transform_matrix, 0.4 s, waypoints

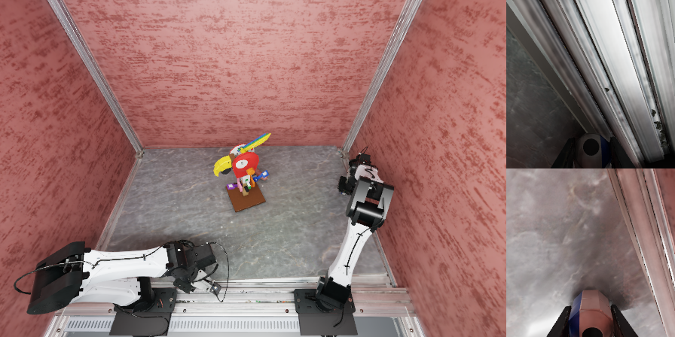R 454 -500 17, 25 -6 -97, -34 -94 -3, 30. L 63 146 22, -1 -4 -100, -90 44 -1, 30. Camera -124 -60 889, 64 0 -77, 0 -100 0
right matrix: 0.909 -0.335 0.247 0.454 -0.332 -0.942 -0.058 -0.500 0.252 -0.029 -0.967 0.017; gripper: 0.030
left matrix: -0.443 -0.896 -0.009 0.063 -0.896 0.443 -0.038 0.146 0.039 -0.009 -0.999 0.022; gripper: 0.030

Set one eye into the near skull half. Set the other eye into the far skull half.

right matrix: 0.933 -0.063 0.353 0.443 -0.167 -0.947 0.272 -0.394 0.318 -0.313 -0.895 0.122; gripper: 0.000
left matrix: -0.194 -0.976 -0.095 0.100 -0.954 0.210 -0.212 0.189 0.227 0.049 -0.973 0.095; gripper: 0.000
